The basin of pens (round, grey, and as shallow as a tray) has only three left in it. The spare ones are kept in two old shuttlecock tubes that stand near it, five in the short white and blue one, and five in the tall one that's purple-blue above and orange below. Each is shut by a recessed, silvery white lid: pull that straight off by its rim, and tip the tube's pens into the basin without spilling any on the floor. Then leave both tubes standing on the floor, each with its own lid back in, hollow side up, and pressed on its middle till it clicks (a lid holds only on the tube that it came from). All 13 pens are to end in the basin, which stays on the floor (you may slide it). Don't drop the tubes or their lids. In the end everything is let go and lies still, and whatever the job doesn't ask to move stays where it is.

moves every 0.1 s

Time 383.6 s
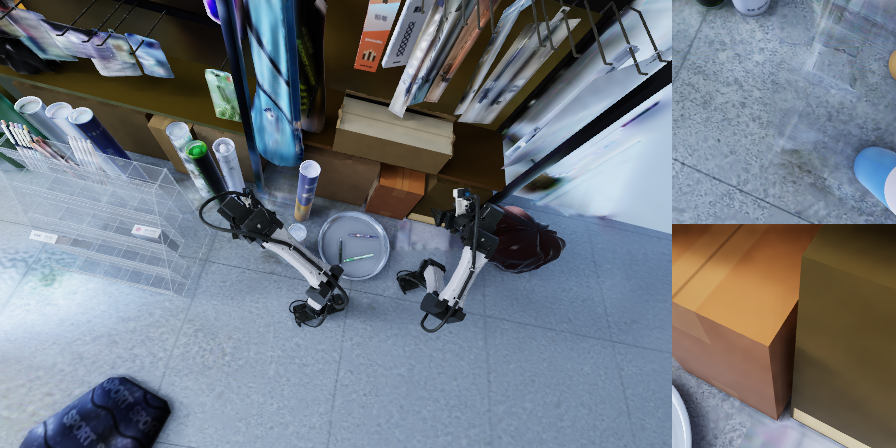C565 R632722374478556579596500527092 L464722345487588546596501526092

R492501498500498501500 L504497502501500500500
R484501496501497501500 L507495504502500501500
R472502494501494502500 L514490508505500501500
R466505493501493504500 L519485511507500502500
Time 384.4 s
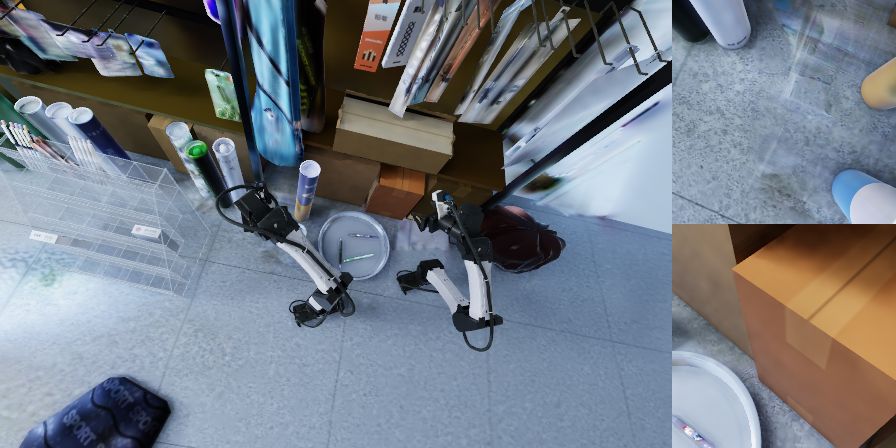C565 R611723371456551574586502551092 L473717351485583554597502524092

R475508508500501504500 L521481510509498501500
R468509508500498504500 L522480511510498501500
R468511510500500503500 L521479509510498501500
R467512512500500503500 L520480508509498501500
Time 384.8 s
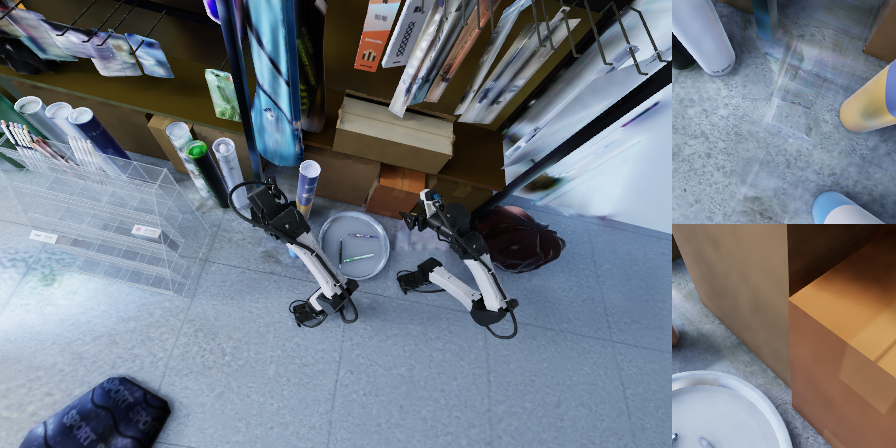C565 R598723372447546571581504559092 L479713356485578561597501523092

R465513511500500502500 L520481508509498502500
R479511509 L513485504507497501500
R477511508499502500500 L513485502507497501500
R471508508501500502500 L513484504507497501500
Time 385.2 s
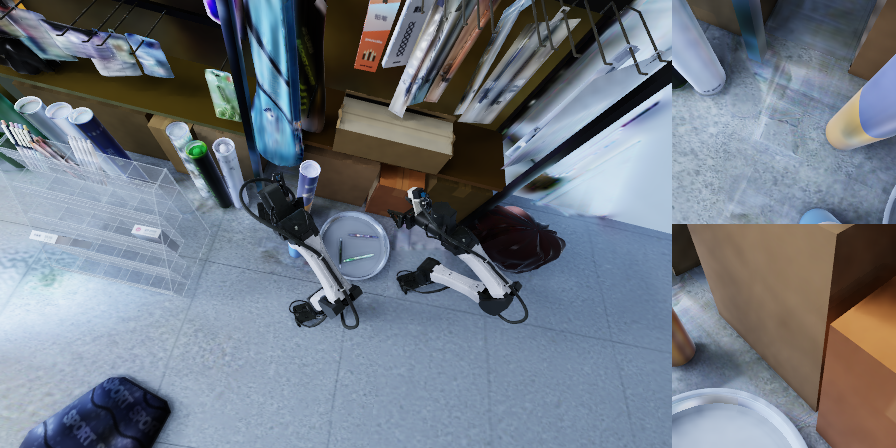C565 R587724374443543570579505562092 L484709358484574565597501523092

R462510508502498502500 L517483507508498502500
R476513506 L512485503507498501500
R476512505500500499500 L511486502507497501500
R470509506502499501500 L512484503507498501500
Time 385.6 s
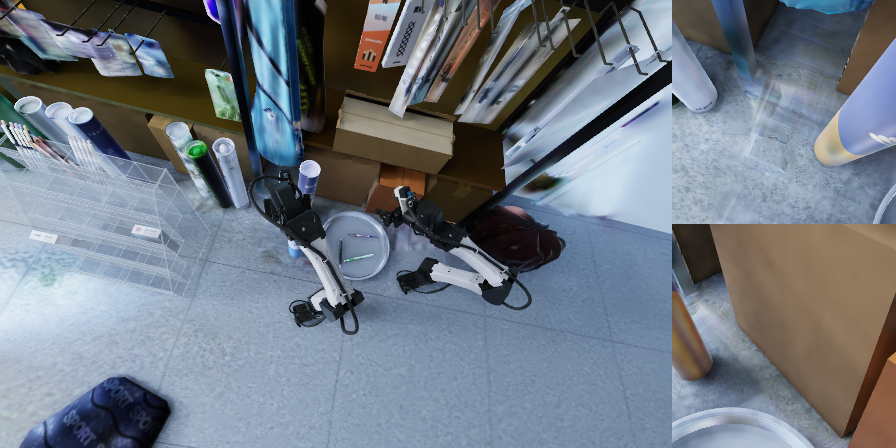C565 R576726376439541568576505565092 L489706361483570569597501523092

R461507505503497502500 L516483505508498501500
R474512504 L511485502507498501500
R475513503501499499500 L510485501507497501500
R469508503503499502500 L511484503508497501500
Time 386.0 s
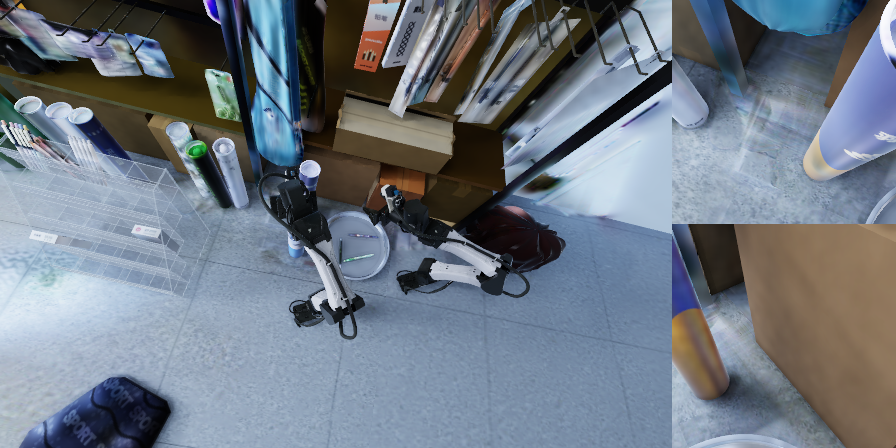C565 R565728378436538567573504568092 L493703364483566573598501522092

R461509503503498502500 L515483505509498501500
R475513502 L510486501507498501500
R475511502501499499500 L509486500506497501500
R468505502503498502500 L511484502507498501500
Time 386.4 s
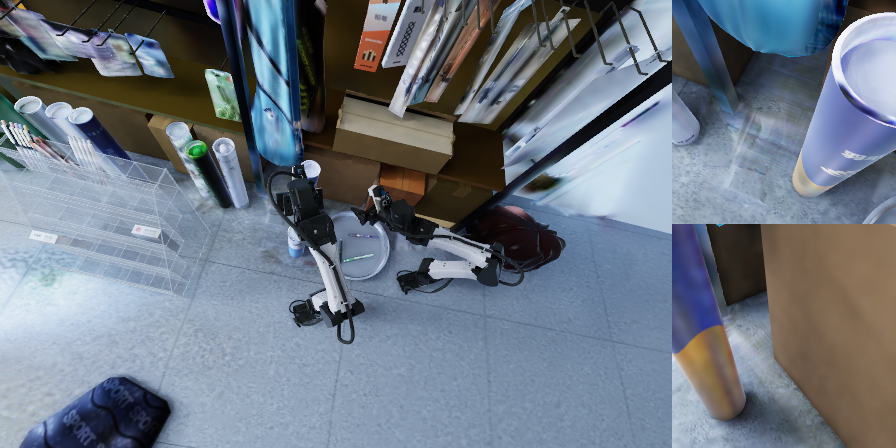C565 R554731379433535565571503571092 L497701366483562577598501521092

R459507502503497502500 L514482504509498501500
R472503501503498501500 L509485501507497501500
R471497502504498502500 L508485500507497501500
R465491503506498505500 L509484502508497501500
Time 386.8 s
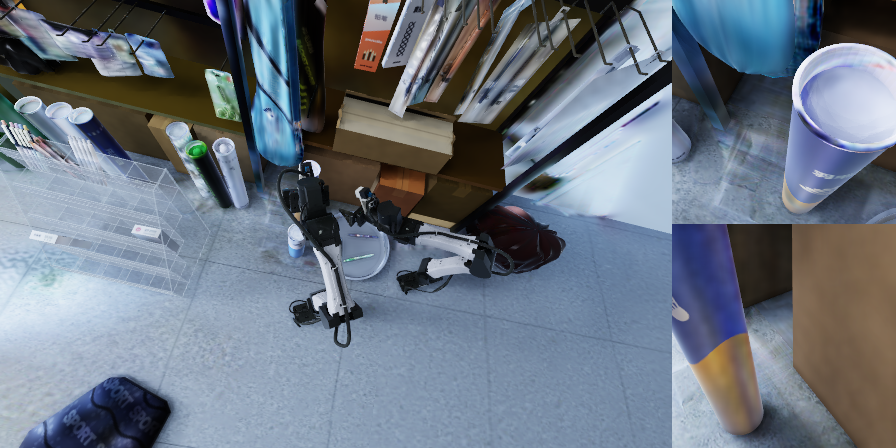C565 R543735379430533563568503573092 L501698369483557580598501520092

R457495502506497504500 L512483503509498501500
R470499501504498501500 L508486499507497500500
R472496501505498502500 L507486499506497500500
R471491502506498504500 L507485500507497500500
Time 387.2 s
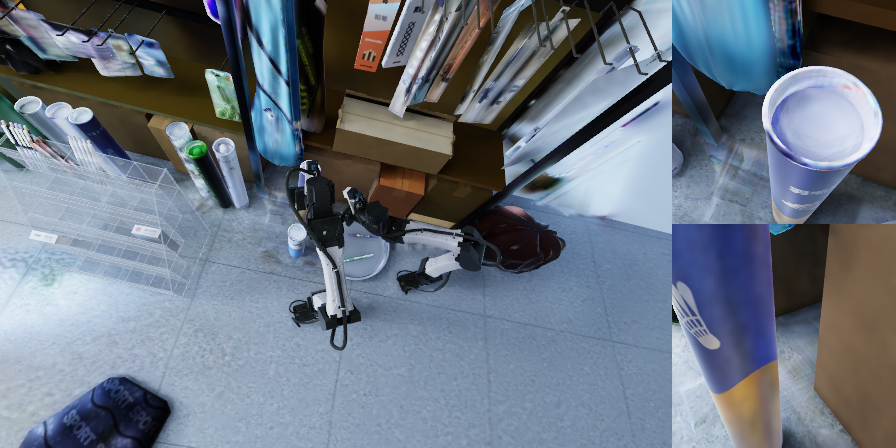C565 R532737380428530562566502575092 L505695370483553583598500520092

R468493501505498503500 L508484501508498501500
R472498500504498502500 L506485500507498500500
R479495500504498502500 L504488498505497500500
R482493500504499502500 L503488498505497500500
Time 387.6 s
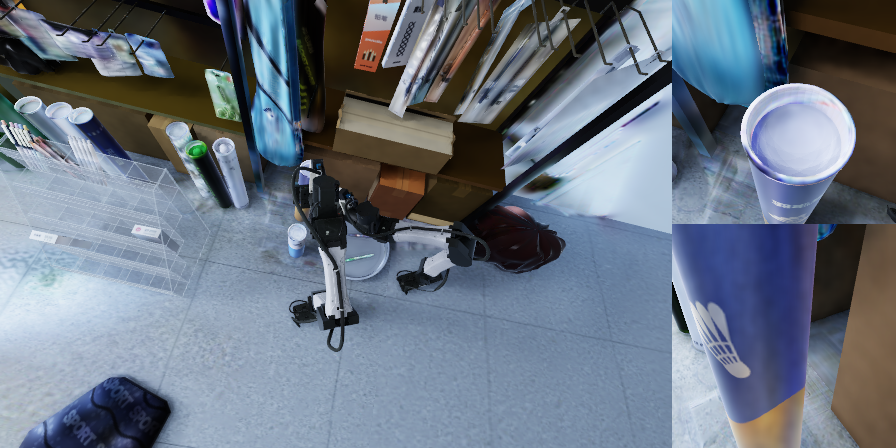C565 R525739380426528561564501577092 L508694372483551585598500519092

R483491500504499502500 L503488498506498500500
R484492499504499503500 L502487498506498500500
R486493500503499502500 L502489497505498500500
R487494500503499502500 L502489497505498500500
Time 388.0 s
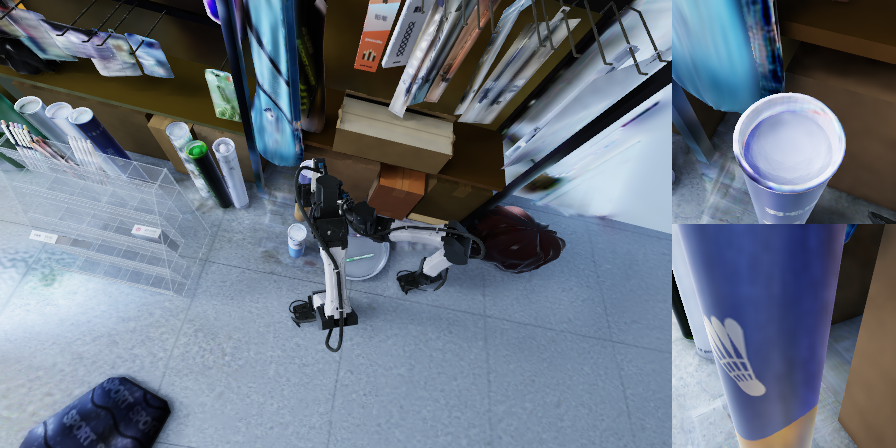C565 R522739380425526561563500578092 L509693373483549586598500520092

R486493499503499502500 L502489497505498500500
R486493499503499502500 L502489497505498500500
R488493498503499502500 L501490497504498500500
R491492499503500502500 L500491496504498500500
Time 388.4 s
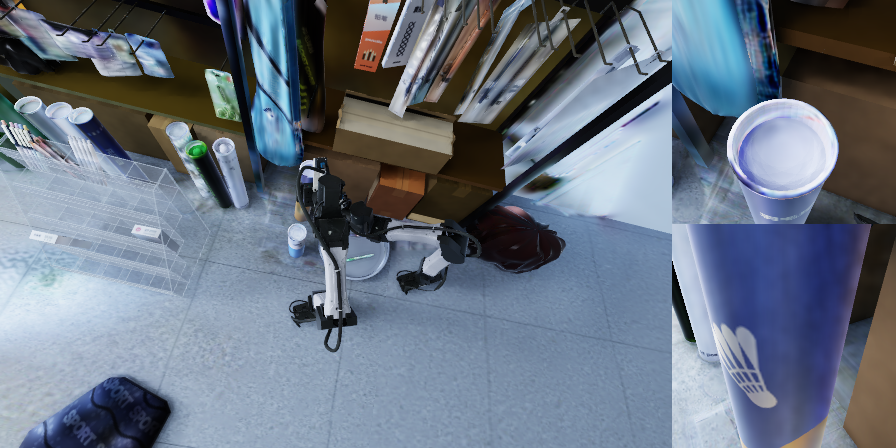C565 R519739381424525560562500578092 L510692373482548586598501520092

R493491499502500502500 L499491496504499500500
R494491499 L499491496504499500500
R494491499 L500491496504499500500
R495492499 L500493496503499500500
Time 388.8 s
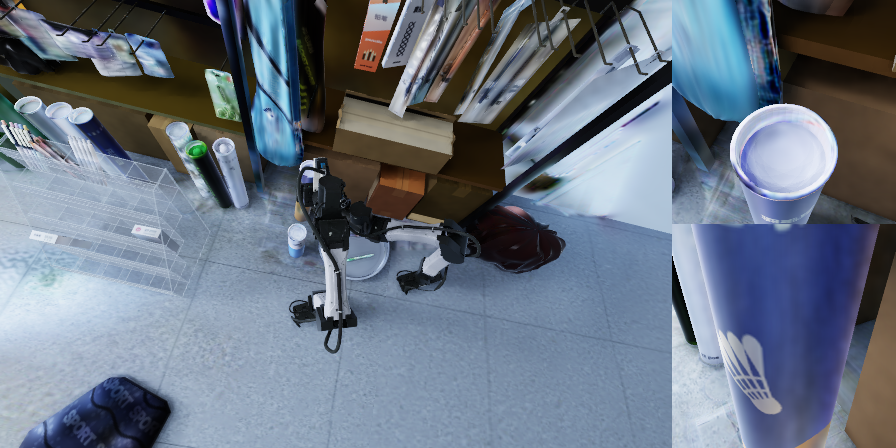C565 R518738380424524560562500578092 L510691373482546587598500520092

R496494499 L499496497
R498497500
hold
hold
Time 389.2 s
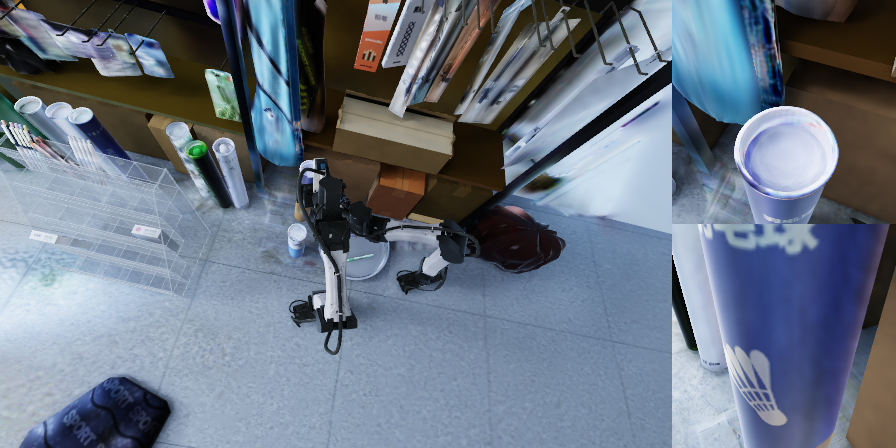C565 R518737380424523561562499578092 L510690372481545588598500521092

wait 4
R496499504501500501500 L499507509
R491498509502501502500 L497514517499500499500
R487503513503502502500 L496522524
R486508515504504503500 L495525529497500499500
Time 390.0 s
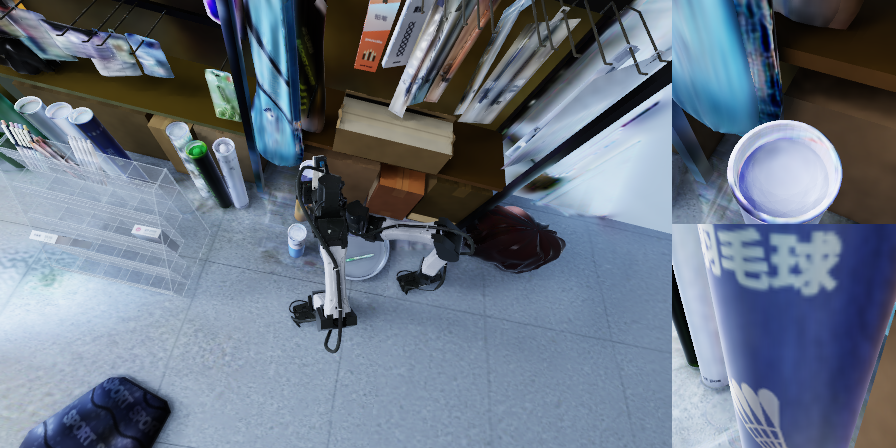C565 R514736382423519561562500578092 L509692376481543588598500521092

R493509512503503501500 L497521522496501499500
R493511513504504502500 L497519519497501499500
R492508514505505505500 L497514518
R493511514504505503500 L497514517
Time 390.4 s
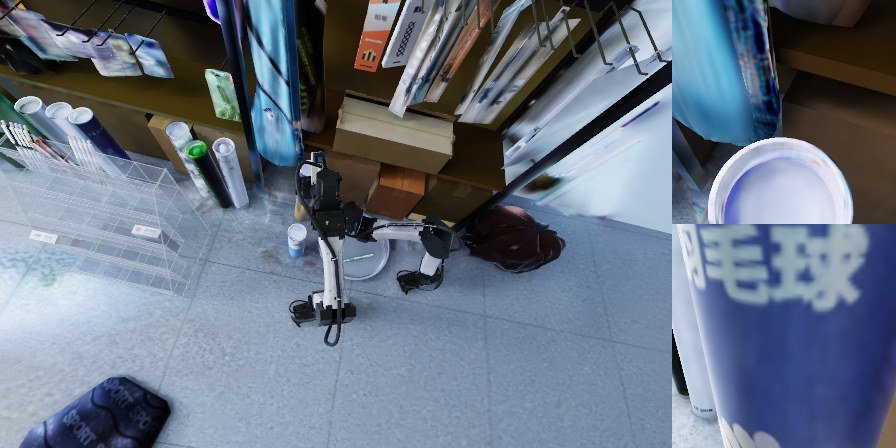C565 R509737385424510564565500576092 L508696383481543588598500521092

R495515513502505501500 L497515516497500500500
R495508513503504502500 L497512514
R495505512503503502500 L497509512
R497506512502503501500 L498509511
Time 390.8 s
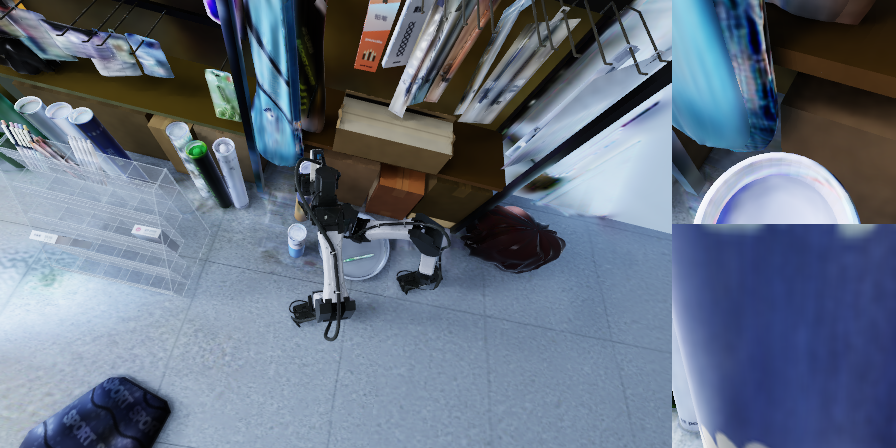C565 R506741388426505567567499574092 L508699387481544588598500521092

R499506509 L498508508
R499505508 L498507507
R497504508 L498506506
R496504508500501501500 L498505507
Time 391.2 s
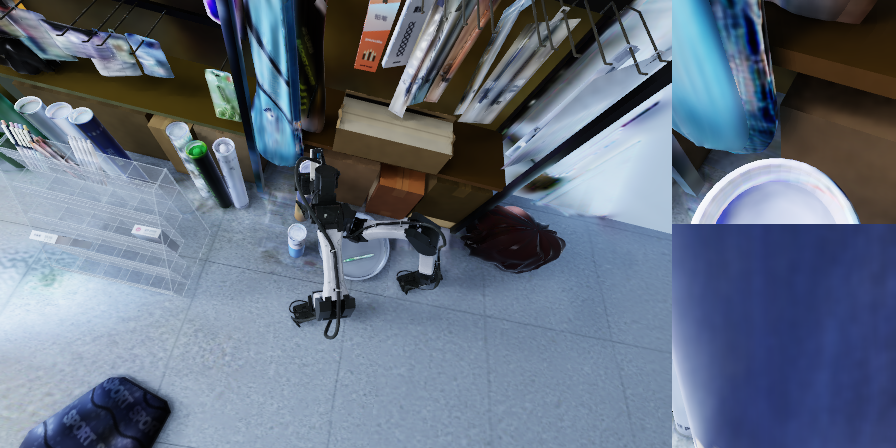C565 R505742389427504568568499573092 L508700388481544588598500521092

R497505508 L498504507500501500500
R499505507 L498502506
R501504505 L498504504
R502502505 L498505503
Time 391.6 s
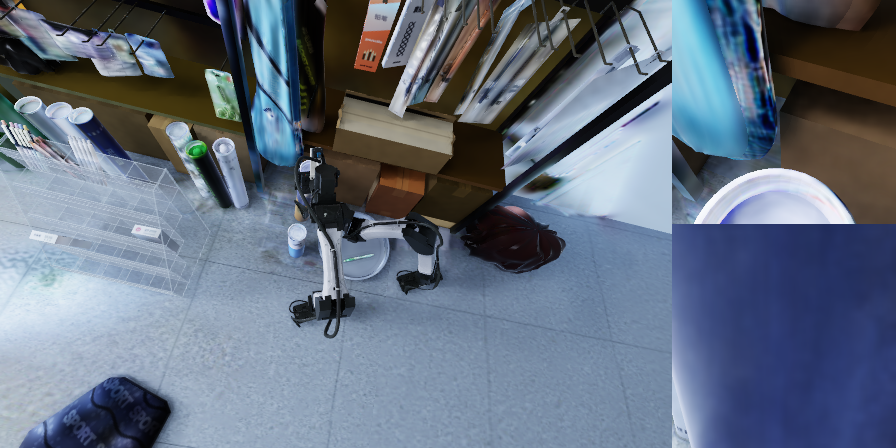C565 R503742390427503568568499573092 L508700389481543588598500521092

R502502505 L498505503
R502502504 L498504502
R502502505 L498504502
R502503504 L499504502
R502502504 L500503502
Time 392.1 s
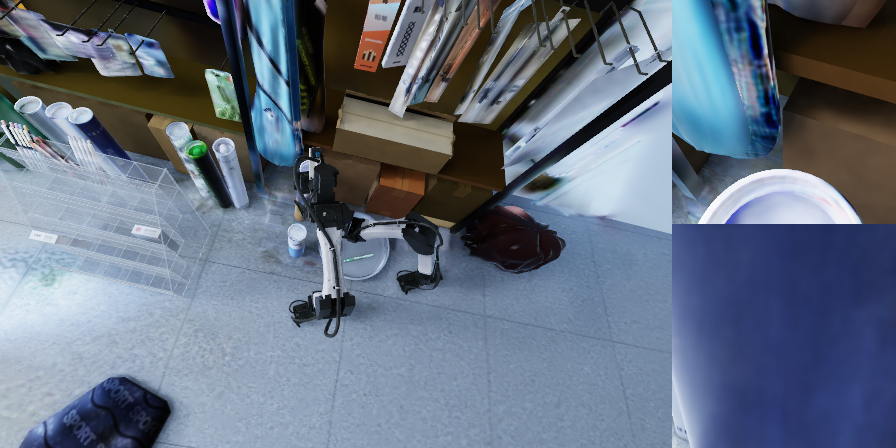C565 R503743390427503568568499573092 L507701389481544588598500521092

R502502504 L501502501
R502501503
R501501501
hold
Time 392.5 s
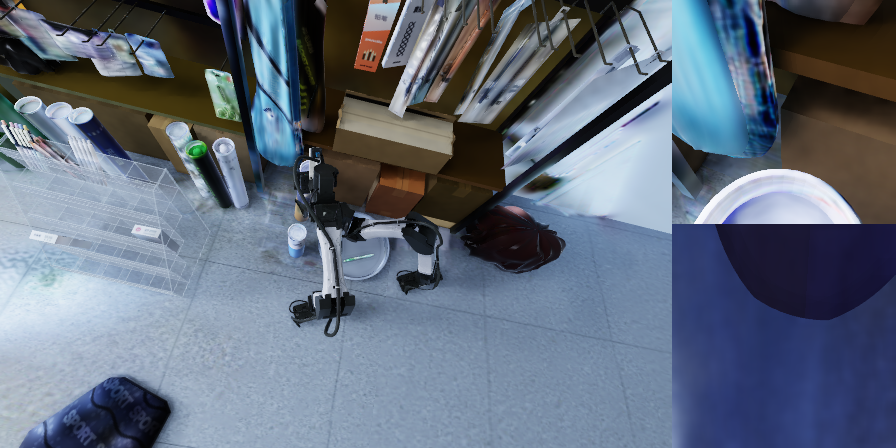C565 R504743391427503568568499573092 L507701390481544588598500521092

hold
hold
R500501500500500499460 L500499500500500500468
R500501500500500499460 L500499500500500500468
R500501500500499500474 L500499500500500500485
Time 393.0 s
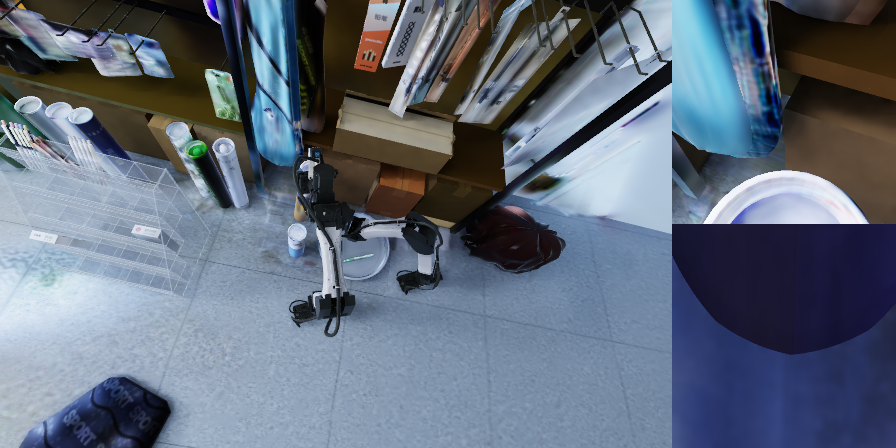C565 R504743391428503569569500572066 L506701390481544588598500521066

R499501498500499499479 L502499500500500500494
R499501498500499499480 L502499500500500500495
R499501498500499499480 L502499500500500500495
R499501498 L501499500500500500505
R499501498
R499501498
R499501498
R499501498
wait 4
R500504499 L500496500
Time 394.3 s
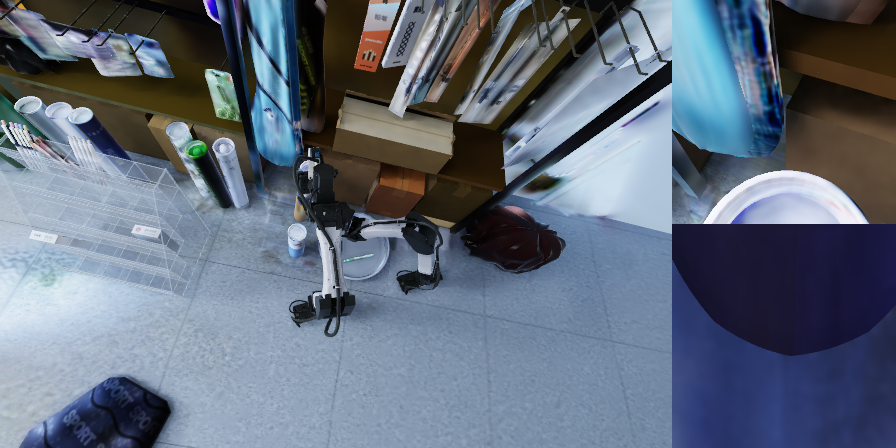C565 R504743391428504569569500572065 L506701389480545587598500522066

R500509499500499498490 L500493499502500500500
R500513499499499497490 L500490499503500500500
R500516499499499496490 L501488498504500500500
R500520498498499495490 L501485498505500500500
R500524498498499494490 L501482497506500500500
R501524499498500494490 L501482497506500500500
R501527498498500494490 L501480497507500501500
R501531498497500493490 L501477496508500501500
R502535499497500491490 L501474495508500501500
R503538499497500491490 L501471495509500501500
R503542499496500490490 L501468494510500501500
R503546499496500489490 L501466494511500501500
R503550498495500488490 L501463493512500501500
R503550498495500488490 L501463493512500501500
R504551498495500488490 L501459492513500501500
R504552498495500487490 L501456491514500502500
R504553498495500487490 L501453490515500502500
R504554498495500487490 L501451490516500502500
R504555498495500487490 L501450489516500502500
R504555498495500487490 L501447489517500502500
R504555498495500487490 L501444488518500502500
R504555498495500487490 L502444488518500502500
R504555498495500487490 L502445488518500502500
R504555498495500487490 L501445488518500502500
R504555498495500487490 L502445488518500502500
R504554499495500487490 L502445488518500502500
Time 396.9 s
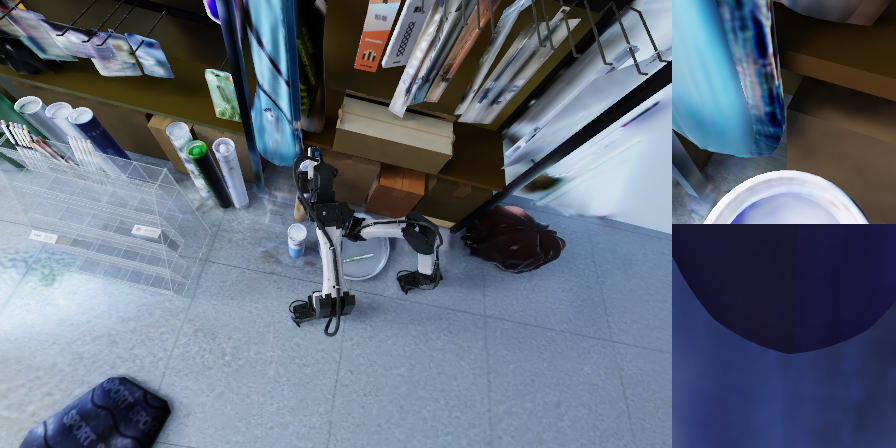C565 R504743391427504569569500573065 L506700390480544588598500522066

R504555498495500487490 L502445488518500502500
R504554498495500487490 L501452487515500502500
R506554499495501487490 L501498492
R506554500495501487490 L498529510491500498500
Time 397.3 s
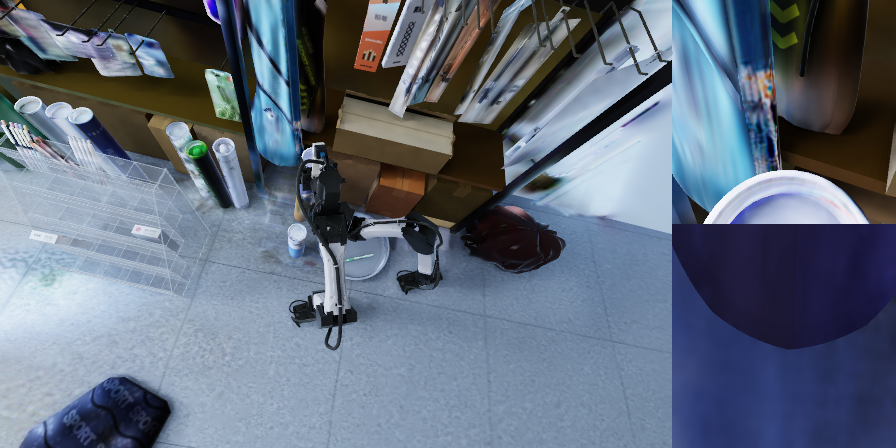C565 R504743391427504568568499573065 L507678383479521596598498522066

R506554499495501487490 L497537517489500498500
R505554499495501487490 L498527511492500499500
R505554499495501487490 L500515504496500499500
R505554499495501487490 L501505500
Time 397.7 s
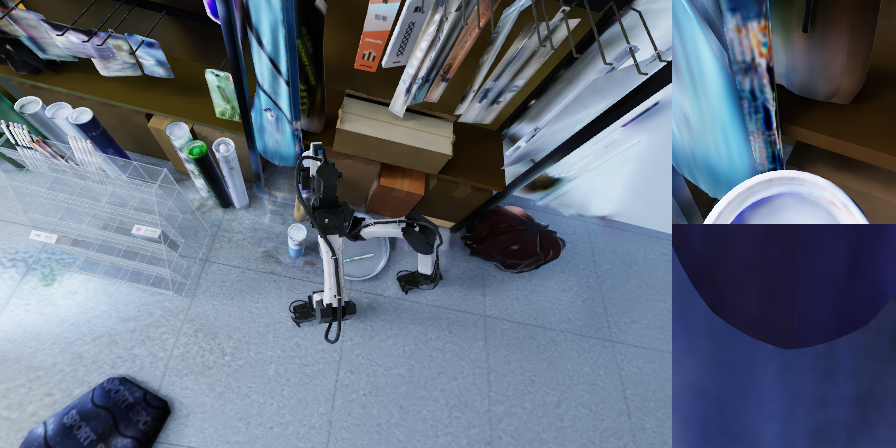C565 R504743391427504568568499573065 L507685387479529594598499522066

R506554499495501487490 L500502499
R506554499495501487490
R505554499495501487490
R505554499495501487490
R506554499495501487490 L501498499
R506554499495501487490 L501498499
R506554499495501487490 L500498499
R506554499495501487490 L500498499
R506554499495501487490 L500498499
R505554499495501487490 L500498499
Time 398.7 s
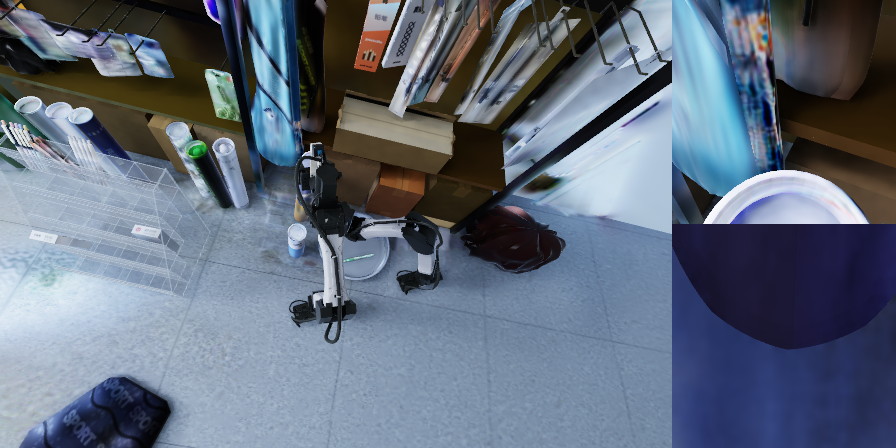C565 R504743391427504568568499573065 L507686387479529593598499522066

R505554499495501487490 L500498499
R506554499495501487490
R506554499495501487490
R506554499495501487490
R505554499495501487490
R506554499495501487490
R505545500496501489490 L501502494498500500500
R505536500496501490490 L503505488496500500500
R504522500497501493490 L505507478492500499500
R503507500499501496490 L507507472491501499500
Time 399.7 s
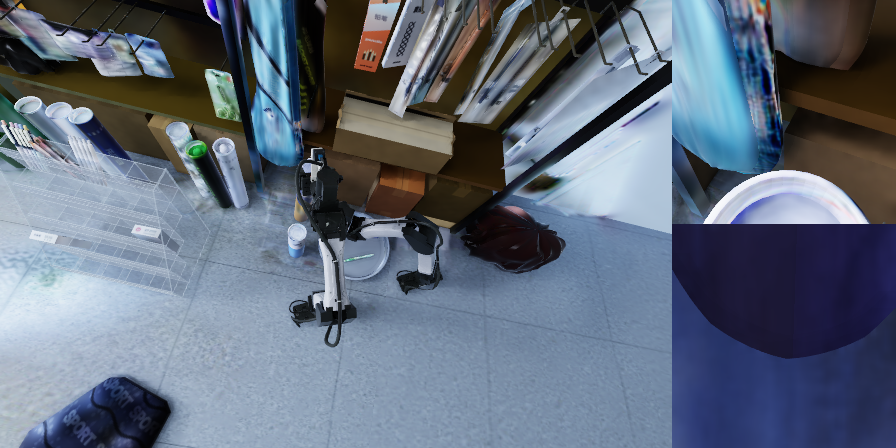C565 R503743391427504568568499573065 L508691382480538590598499522066

R503502500499501498490 L506500476494501499500
R509490501498502503490 L506491476497500500500
R515477501497502508490 L507489475497500500500
R528478495494503512490 L504489482
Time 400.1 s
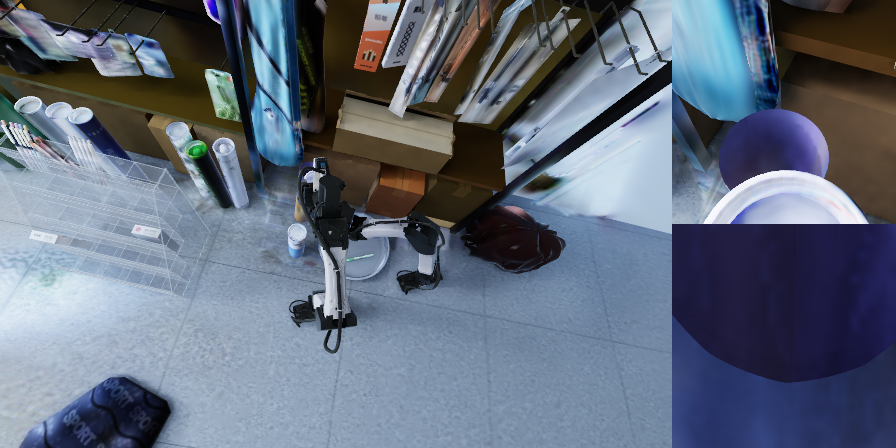C565 R505743390426506567567500574065 L511692373482546587598500520066

R540478491492504517490 L500488492
R546477489492505520490 L499491498
R546472488492506520490 L499494499
R545466487492506520490 L499494499
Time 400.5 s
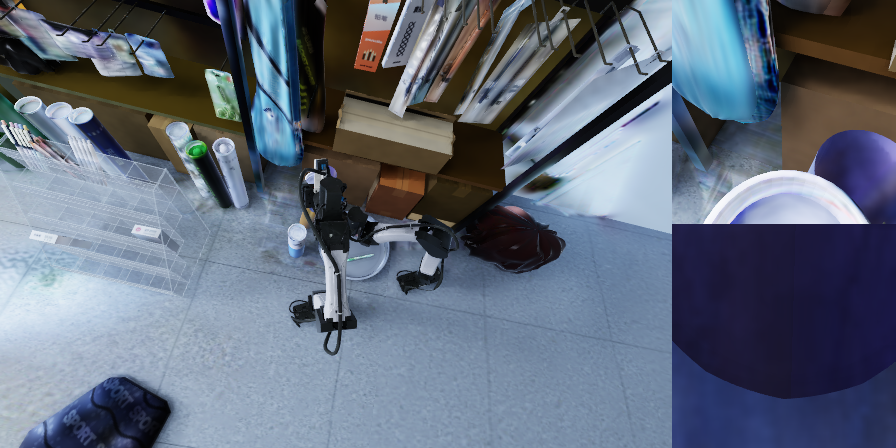C565 R516742385426505567567512573065 L511691372482545587598500520065

R546461486492507521490 L499494499
R535461492495507519490 L499495500
R533458490494506518490 L499497501
R535458487493505516490
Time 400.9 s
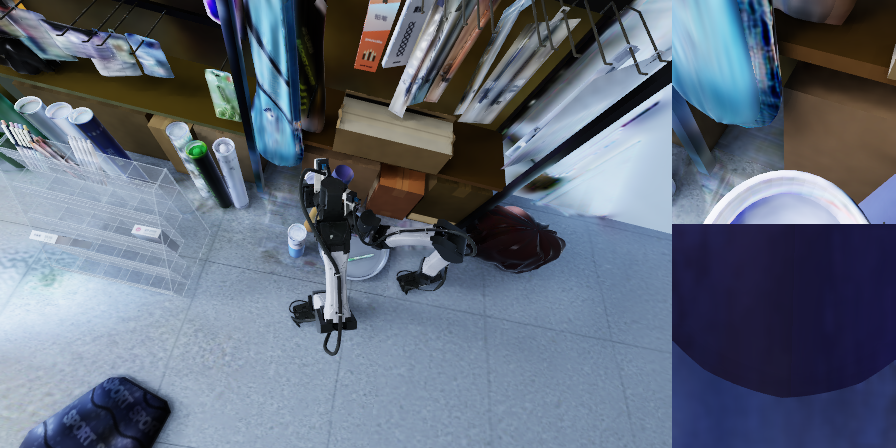C565 R525737383428502569568521571065 L510689372481544588598500521065

R541456484492505515490 L500502502
R532459489495505515490 L500503502
R533466487492505513490 L500502501
R537477482488504509490 L500502501
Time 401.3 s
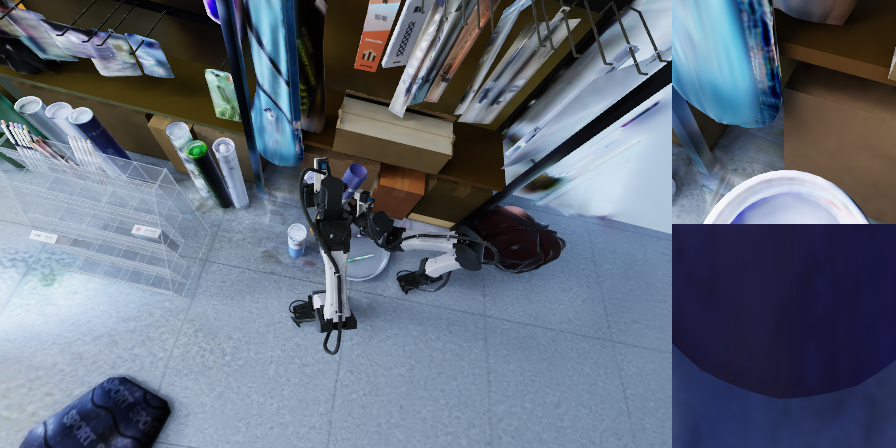C565 R534729378428504569567529568065 L510689372481544588598500521065

R542477478486503509490
R541474475484503512490
R538479474482503511490
R530486478484503510490
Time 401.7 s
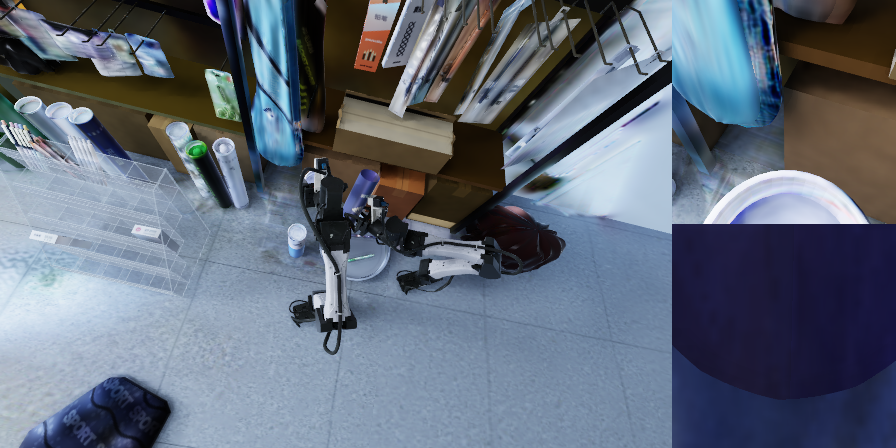C565 R546729368427520565567537564065 L510689372481544588598500521065

R526490479484503509490
R526494477482503508490
R521491481485503508490
R518488480485503510490
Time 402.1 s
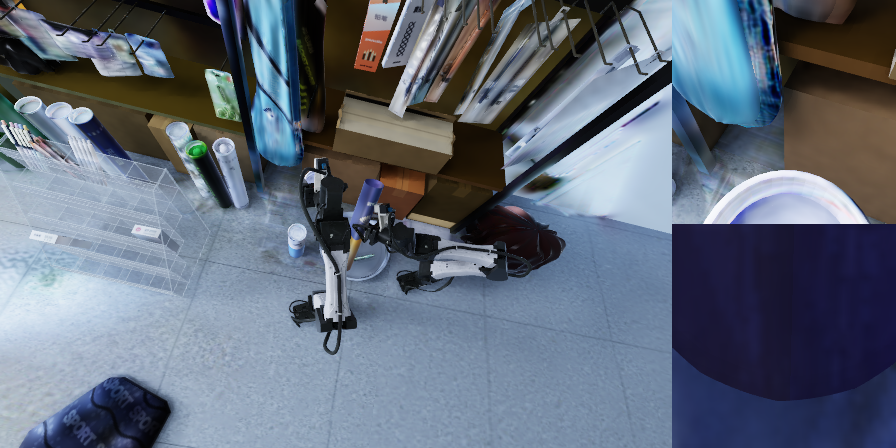C565 R555736358428538558569544557065 L510689372481544588598500521065

R517492477483502508490
R513489480485502509490
R509487479484502511490
R508490476483502510490
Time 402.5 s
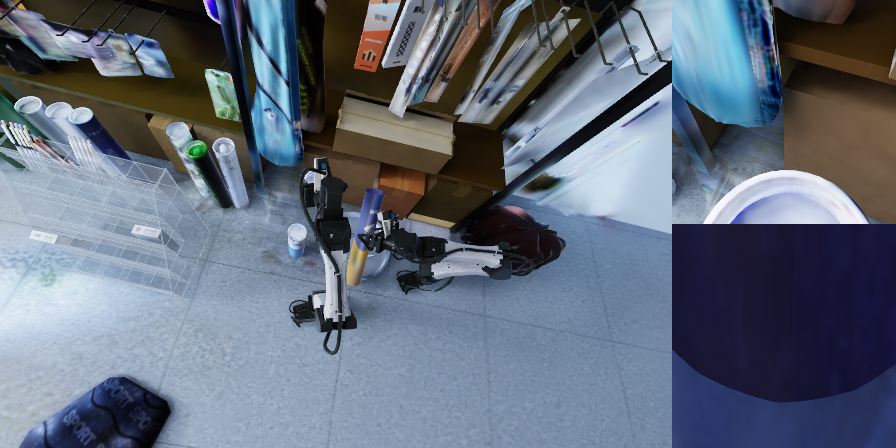C565 R560741351429549551571548552065 L510689372481544588598500521065

R506491478485501509490
R503493477484502509490
R503498474482502507490
R502499476483502507490
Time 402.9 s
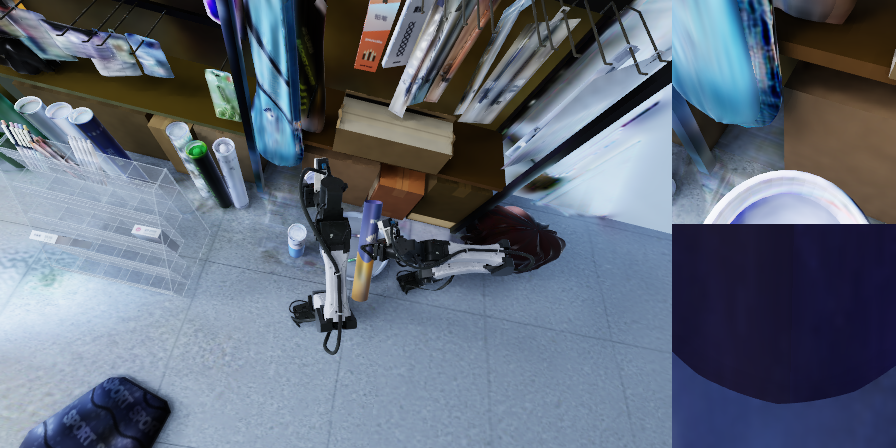C565 R564748340430561537571553545065 L510689372481544588598500521065

R500500476483503507490
R500505473482503506490
R501508475483503504490
R501513474482503503490
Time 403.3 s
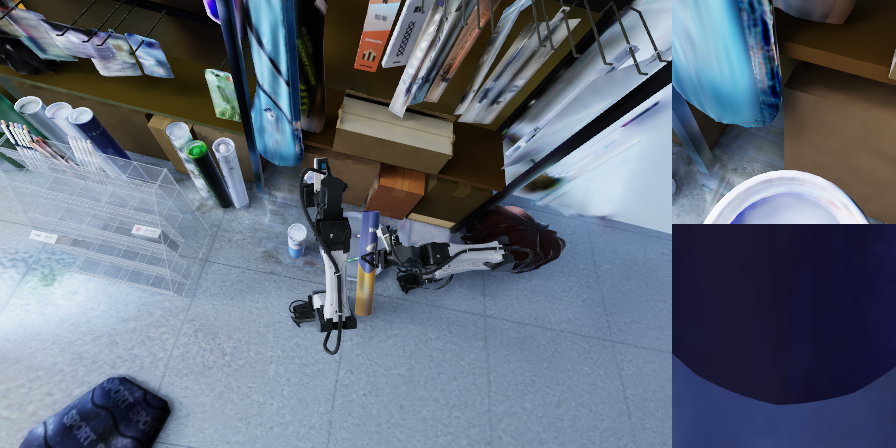C565 R565751332430566526571559539065 L510689372481544588598500521065

R502519472481503501490
R501520473482502500490
R501521472482502499490
R501523470481502498490
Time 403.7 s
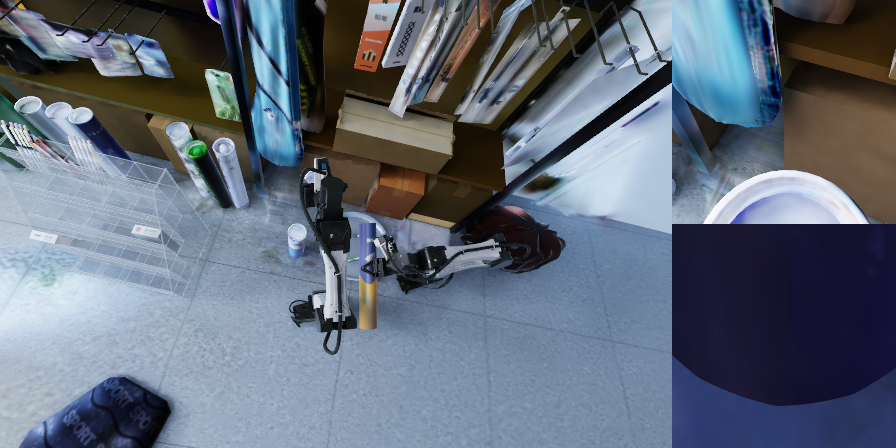C565 R566760321433574511573562529065 L510689372481544588598500521065

R500520472482502499490
R499517473483503500490
R499513476484503501490
R499512478486503500490
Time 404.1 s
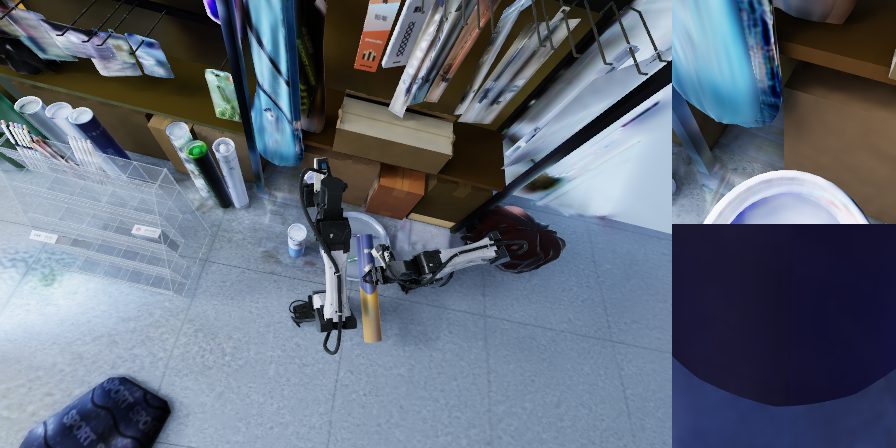C565 R568767312437578498576562521065 L510689372481544588598500521065

R498509482488504500490
R497506487491504501490
R497504490492504502490
R497503492493503502490
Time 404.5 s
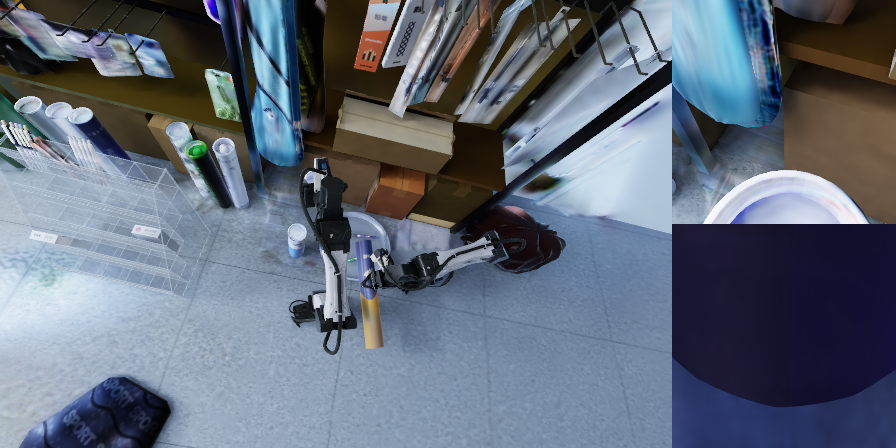C565 R568770308439579492577561516065 L510689372481544588598500521065

R496503492494503502490
R496502491494503502490
R497503492494503502490
R497503492494503502490
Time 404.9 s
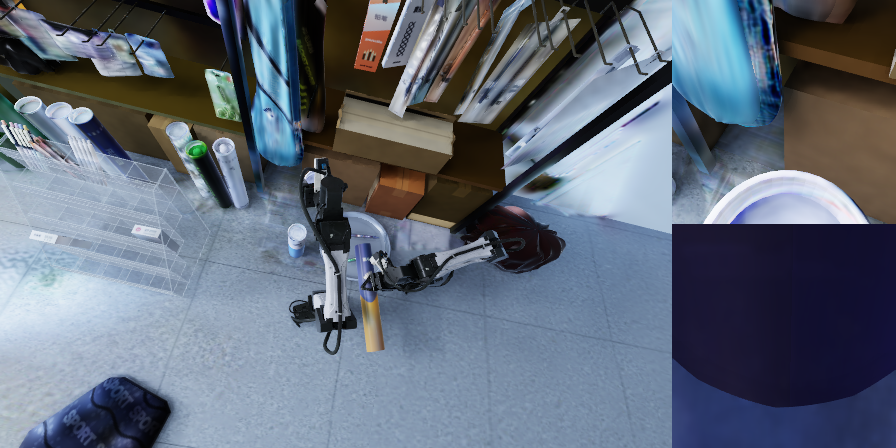C565 R569772306440579488578561514065 L510689372481544588598500521065

R497501494495503503490
R496499496497503503490
R495498499498503503490
R495497500498503503490
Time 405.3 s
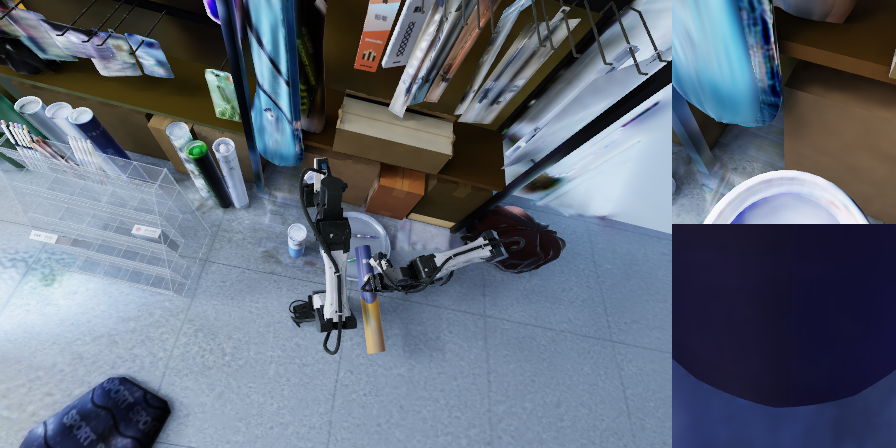C565 R569773304441580486579560512065 L510689372481544587598500521065

R495496500498503504490
R495496500499503504490
R497497501499503503490
R498498501
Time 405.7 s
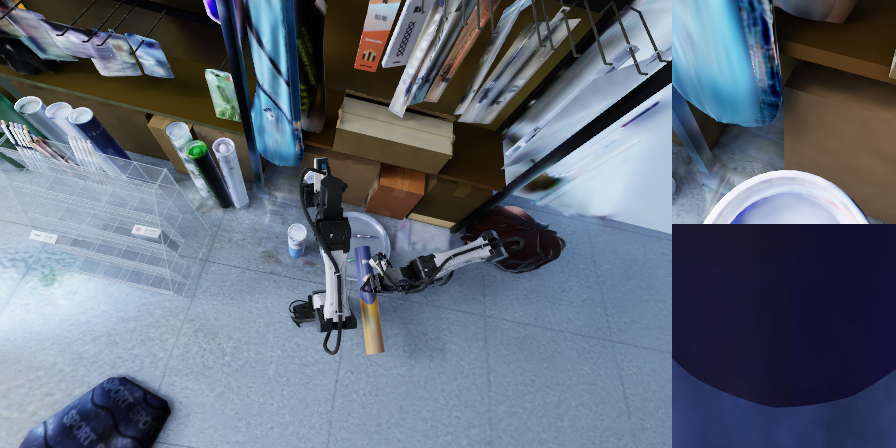C565 R568773304440579485578562510065 L510689372481545587598500521065

R498497502
R498498502
R499498502
hold
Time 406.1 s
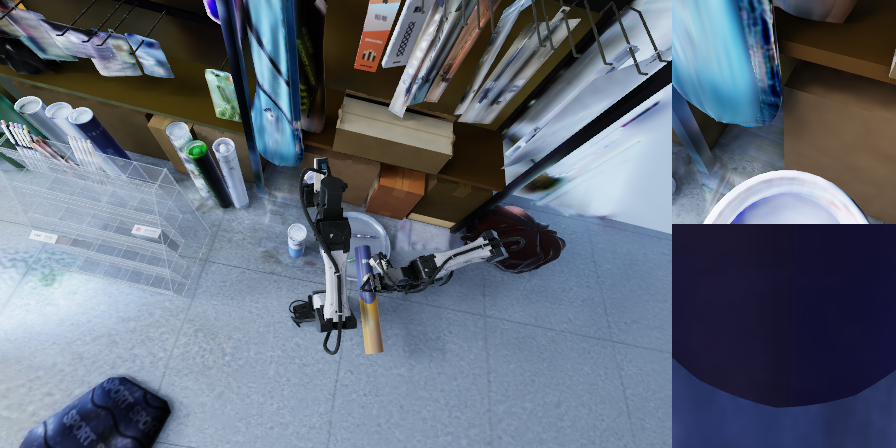C565 R568772304439578485577563509065 L510689372481545587598500521065

hold
hold
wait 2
R501500501498498499490
R502500502495497499490
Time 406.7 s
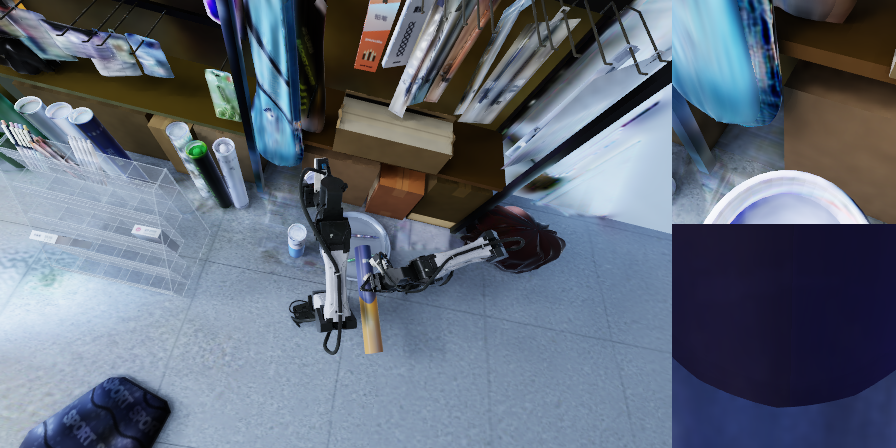C565 R568772304438577486577563509065 L510689372481545587598500521065

R507499502492492498490
R511499503490488498490
R513499501489484497490
R514498498487481498490
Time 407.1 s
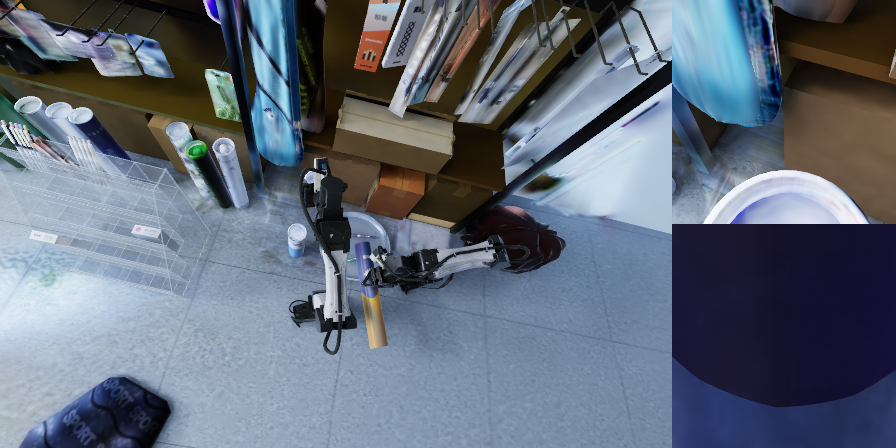C565 R570772309442578476579561507066 L510689372481545587598500521065

R510496495486484498490
R505493494486487500490
R501492493486490499490
R498491495487492499490
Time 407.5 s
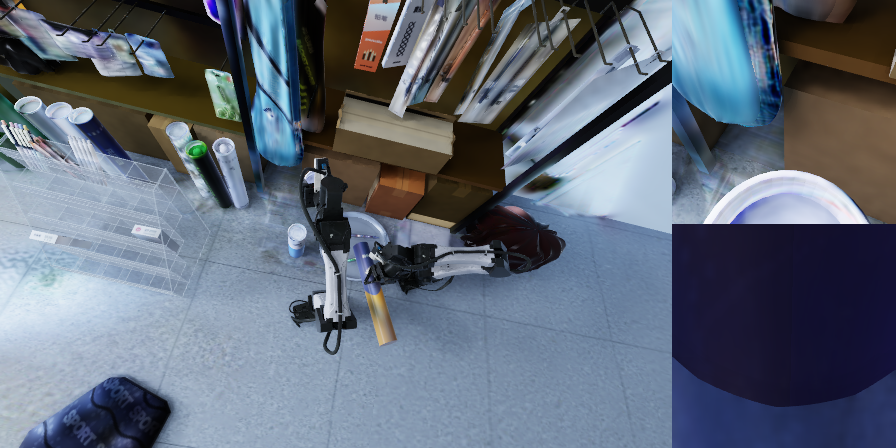C565 R573773310446577465580559507066 L510689372481545587598500521065

R496487497487493500490
R493483499487495502490
R492480500487495503490
R493480499487495502490
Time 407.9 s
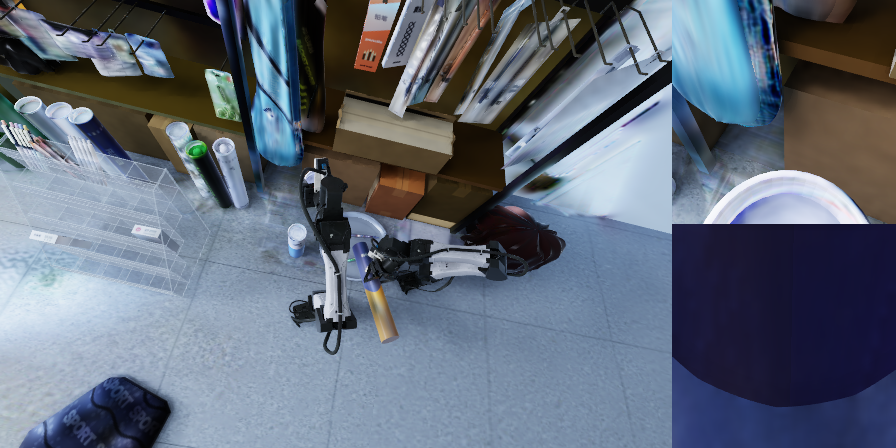C565 R573773311450575457583556502066 L510689372481545587598500521065

R493478500487495502490
R492477501487496503490
R491476502487496503490
R491476502486496503490
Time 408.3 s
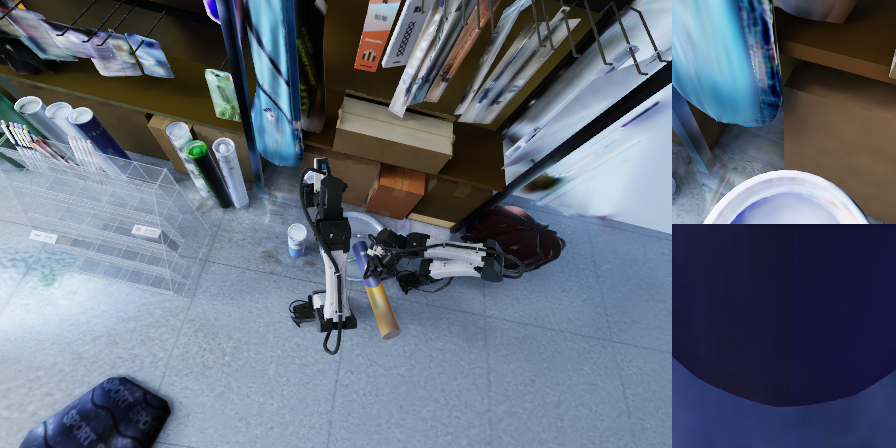C565 R572771313453573450585553497066 L510689372481545587598500521065

R491475503485496503490
R490473504484497504490
R491469502483497504490
R491465499481497504490
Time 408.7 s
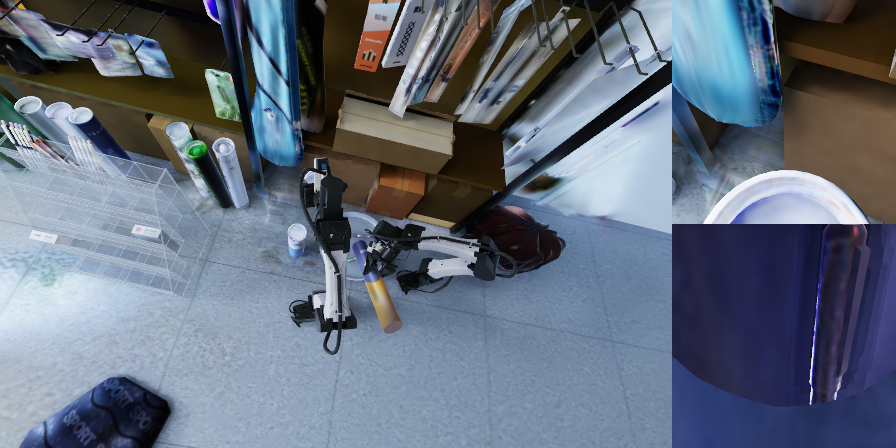C565 R572766316456568441588547489066 L510689372481545587598500521065

R494463487483497505490
R497463476486498506490
R501464470490499505490
R503467470491499504490
